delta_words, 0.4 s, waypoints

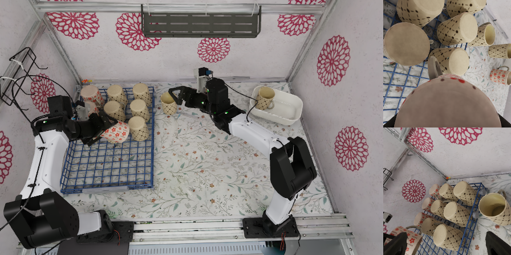R -39 646 552, -76 25 60, 57 68 45, 92. L -307 706 429, 39 76 51, 73 -60 33, 81. Camera 913, 1 85 52, 100 -1 0

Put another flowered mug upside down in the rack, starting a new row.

R left 6 down 46 away 13 tipnear 2 cw 1 tipright 10 L left 26 up 6 near 13 tipaway 1 tipleft 9 close 41
